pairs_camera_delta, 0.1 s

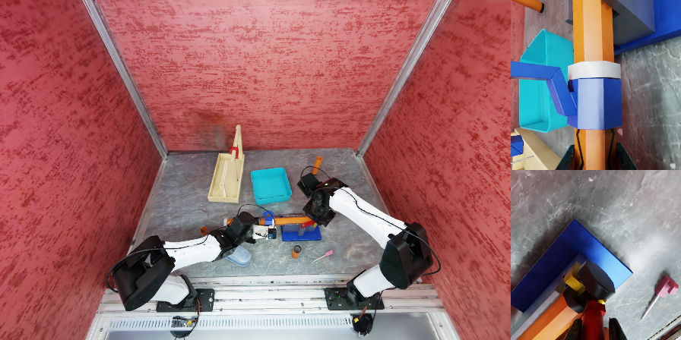R 244 199 827, 13 55 83, 72 52 -46, 21. L 12 221 864, 48 -10 87, 1 99 11, 28. Camera 888, 0 -64 -77

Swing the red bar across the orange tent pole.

R: position x=+2 y=+10 z=-7 rotation rx=-1.0 ry=+0.4 rz=-0.5 grip=-1 | L: position x=+0 y=-2 z=+0 rotation rx=+0.0 ry=-1.5 rz=+1.3 grip=-28
